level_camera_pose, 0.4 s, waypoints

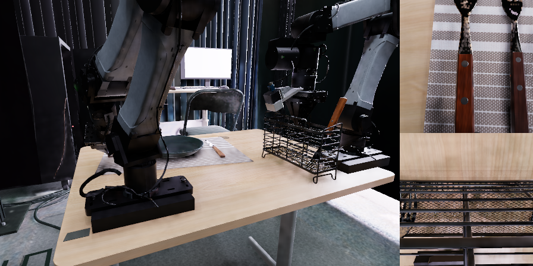R 270 121 604, 1 100 1, -38 0 92, 1. L -249 202 612, -19 78 60, 96 2 27, 14. Camera 249, 0 24 97, 100 0 0
R567530401501600501462500592001 L438550403481578560596502527014

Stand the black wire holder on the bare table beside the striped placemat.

R568531401501600501462500592024 L447539406495585553594486531000
